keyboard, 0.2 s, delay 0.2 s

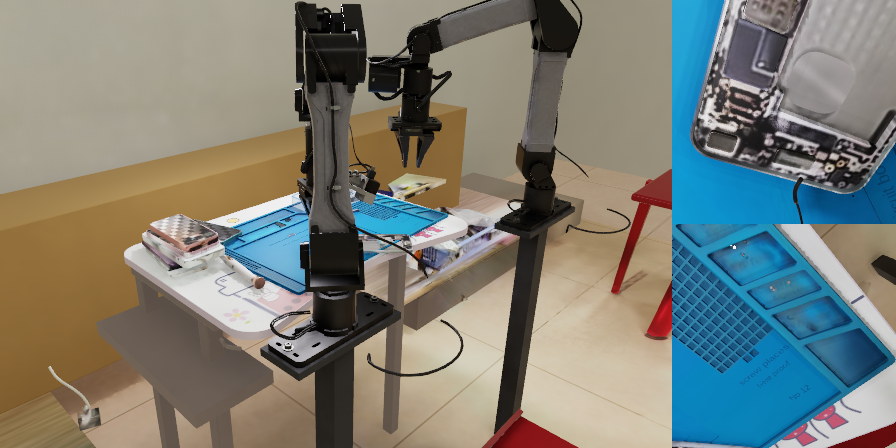R 159 348 1165, -3 100 0, 100 3 7, 26. L -28 430 995, 0 100 -6, 36 -5 -93, 16. Camera 473, 0 39 92, 100 0 0

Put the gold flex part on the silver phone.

R> a1 w1 L> d13 f8 s4 x16
